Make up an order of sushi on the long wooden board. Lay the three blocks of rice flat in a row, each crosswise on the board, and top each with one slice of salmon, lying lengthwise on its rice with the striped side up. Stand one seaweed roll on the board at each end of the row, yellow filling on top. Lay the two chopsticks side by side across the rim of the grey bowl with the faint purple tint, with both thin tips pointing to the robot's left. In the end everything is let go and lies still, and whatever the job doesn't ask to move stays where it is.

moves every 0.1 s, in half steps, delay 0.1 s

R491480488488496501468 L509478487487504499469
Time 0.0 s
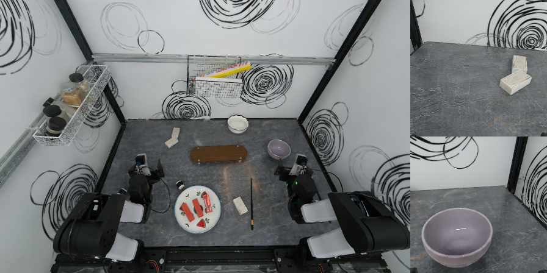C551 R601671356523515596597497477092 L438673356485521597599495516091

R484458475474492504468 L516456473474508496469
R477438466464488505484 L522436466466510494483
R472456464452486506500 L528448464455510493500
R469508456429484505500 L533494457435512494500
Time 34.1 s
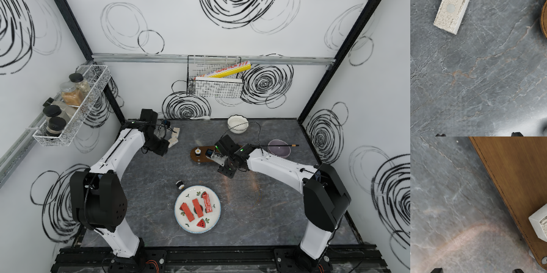C551 R524681354488592538548472583054 L451666366507593535593506464049

R418484485517528529500 L435462494518466498500
R418490483515528527500 L432462492518464498500
R418498483511528528500 L432464492518464498500
R418506483509526529500 L432464492520464497500
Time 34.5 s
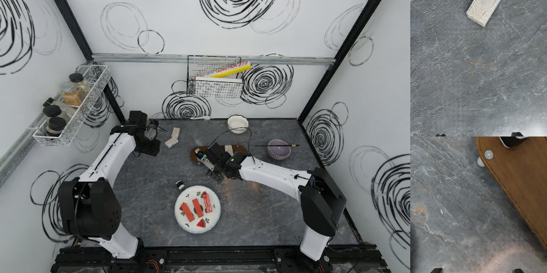C551 R511680348480588543558475578054 L442664364502592540598506481049

R416504486509526529500 L434464492520466497500
R414498486510526531500 L434464492520466497500
R412494487508526533500 L434462492520466497500
R406488488509526535500 L432464492520466499500
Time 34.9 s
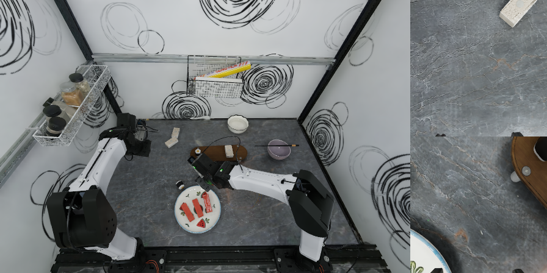C551 R500685342475587544566482573054 L433662362497590544600504498049

R428478501511522528500 L451470496516474500500
R431474505511520528500 L456470497516476500500
R437474505509520529500 L458470498515478501500
R435478504509518527500 L455470495515478501500
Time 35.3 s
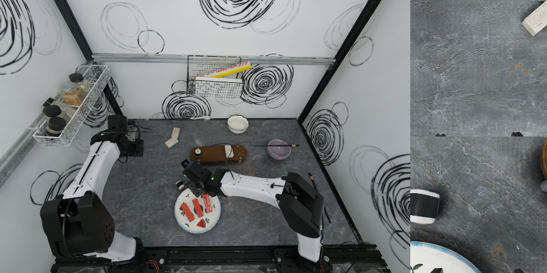C551 R491686338470584545572489568054 L426660361493588547599502511049

R447478503510514522500 L462472497515484502500
R452478506509514520500 L468472498515486502500
R457476509509514518500 L470474497513486503500
R457476509509512518500 L471472499513486503500
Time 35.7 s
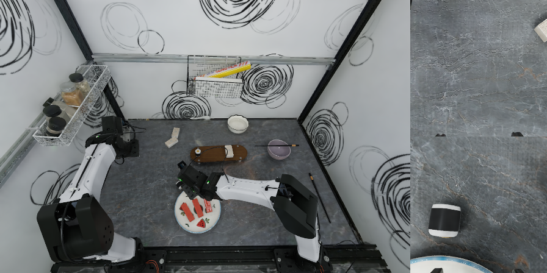C551 R485687336466582545576495565054 L422659360490587548598501518049

R458476506508510517500 L471474499513488503500
R460476506508510517500 L475474498513488503500
R461476508508510517500 L475474498513490503500
R461476508510510516500 L475474498511490503500
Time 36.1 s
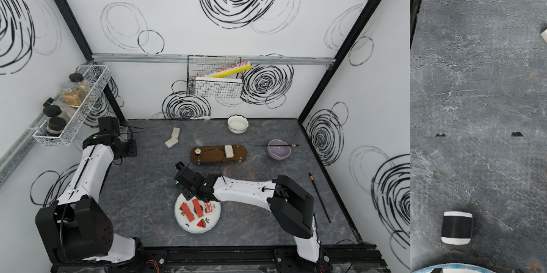C551 R482688335464582545577498564054 L419659360488586549597500522049

R463478507510510516500 L475474498511490503500
R467476508510508514500 L479474499511492503500
R472474511509508512500 L484474500511494503500
R477472514511508510500 L486476501511494503500
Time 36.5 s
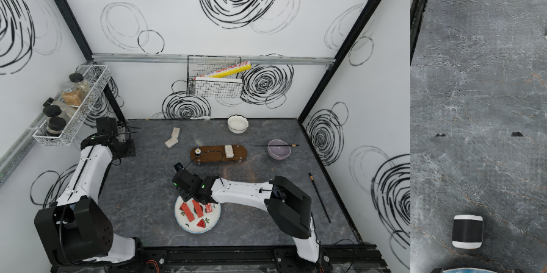C551 R480688334463581546578501563054 L418658359488586549597500525049

R479474515511508510500 L488476501511496503500
R481476513511506510500 L488476501509496504500
R481478513510506508500 L488476501509496504500
R482480511508504508500 L488480501509496504500
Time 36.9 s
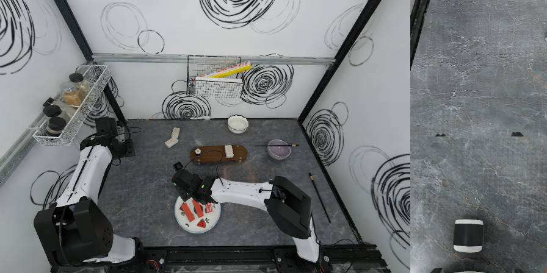C551 R479687334462580547579501562054 L417657359487585550597500526049

R488484509505504505500 L492486502507498502500
R495492505 L496496501
R499496502
hold
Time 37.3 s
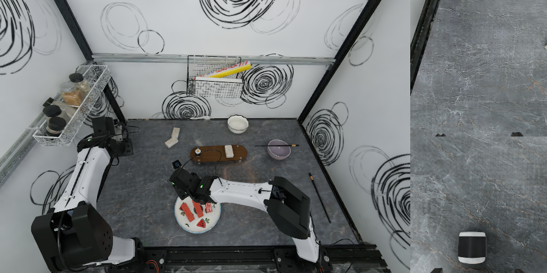C551 R477685336461577551580501560054 L416655359485583554596500527049

R501504498
R501504498
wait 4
R522494482
R545484466
R529502474
R495506495
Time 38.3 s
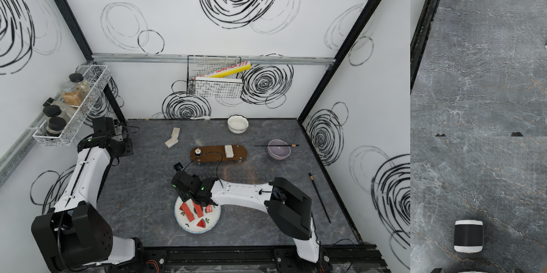C551 R480688333463579549580500560054 L416655359485583553596500527049

R466514519504500509500
R459528527504502507500
R465534525
R475530525
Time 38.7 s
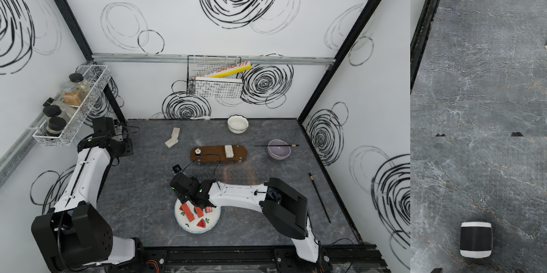C551 R477692334462578549580501560054 L416655359485583553596500527049

R483516523
R487510522503500505500
R488508519
R488508517
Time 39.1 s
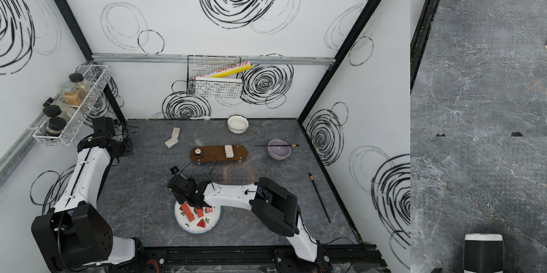C551 R474696335462578549580501560054 L416655359485583553596500527049

R490508517
R492510516
R494510518
R498510515
